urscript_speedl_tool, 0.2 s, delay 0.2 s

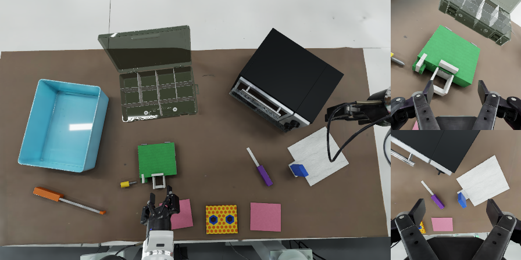R 402 558 108, -3 100 0, 100 3 -8, 87. L -111 778 -107, -7 64 76, 84 -38 39, 70. Camera 877, 1 99 14, 100 -1 0

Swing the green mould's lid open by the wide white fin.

speedl(in_tool([0.000, 0.000, 0.000, 0.00, 0.00, 0.00]), a=5) # right
rq_move(2) # right
speedl(in_tool([-0.022, -0.005, 0.029, -0.06, 0.39, 0.52]), a=5) # left
rq_move(52) # left
